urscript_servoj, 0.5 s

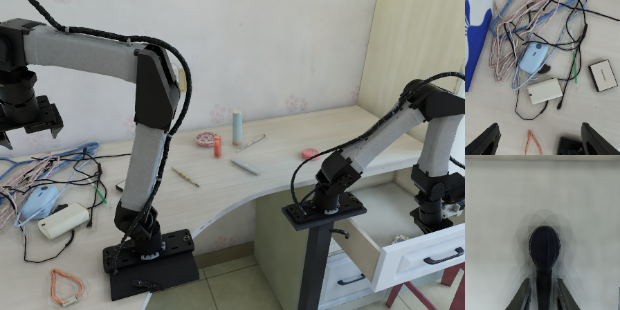R joints -100 135 50 17 -4 -10, -52 -603 -156, 1 -38 -93, -100 -1 -1, 27. L joints 69 72 83 -84 24 52, 147 426 263, 47 11 -87, 24 -97 1, 81. Camera -614 244 605, 82 -29 -50, -33 -94 0
servoj([-1.7486, 2.3641, 0.8701, 0.3031, -0.0778, -0.1704]) # right
rq_move(180) # right
servoj([1.2116, 1.2537, 1.4456, -1.4619, 0.4190, 0.9018]) # left
rq_move(33) # left

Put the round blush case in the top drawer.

servoj([-1.7461, 1.9005, 0.8781, -0.2601, -0.0777, -0.1699]) # right
rq_move(30) # left
